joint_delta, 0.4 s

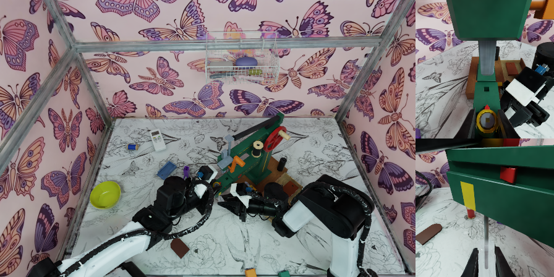R joints 37 114 29 74 -39 -6, 257 33 97, 21 97 -13, 98 -22 -1, 17. L joints -39 61 29 13 11 5, 261 55 202, 61 -73 -32, -77 -64 -1, 26. Camera -108 70 880, 64 1 -77, 0 -100 -2

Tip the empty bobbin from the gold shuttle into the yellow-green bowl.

R500499500508498498485 L500500500500500500499
